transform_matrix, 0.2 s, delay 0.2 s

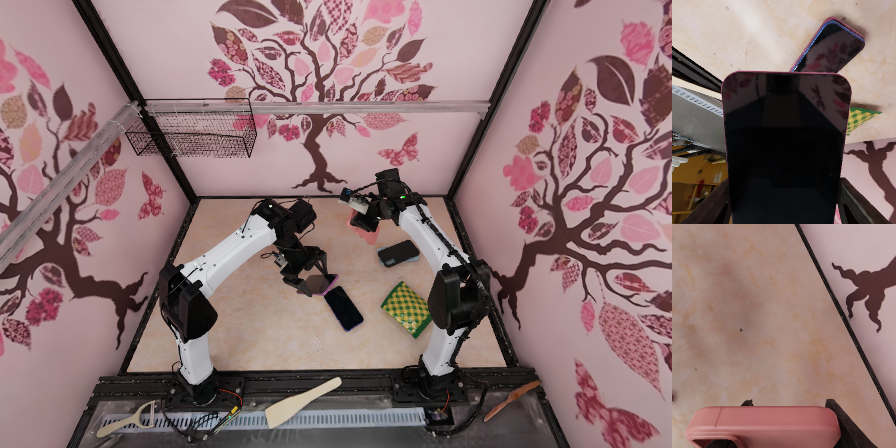R 445 -122 223, 47 52 -71, 87 -39 29, 49. L 222 0 203, -33 -46 -83, 83 -56 -2, 70. Camera -130 -45 877, 64 -2 -77, -2 -100 0
right matrix: 0.130 0.875 0.467 0.445 0.759 -0.391 0.521 -0.122 0.639 0.287 -0.714 0.223; gripper: 0.049
left matrix: 0.454 0.827 -0.331 0.222 0.691 -0.562 -0.455 0.000 -0.563 -0.022 -0.826 0.203; gripper: 0.070

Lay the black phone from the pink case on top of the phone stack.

right matrix: 0.015 0.989 0.145 0.446 0.999 -0.019 0.026 -0.226 0.028 0.144 -0.989 0.113; gripper: 0.006
left matrix: 0.809 0.585 0.055 0.228 0.583 -0.811 0.053 -0.065 0.075 -0.011 -0.997 0.109; gripper: 0.029
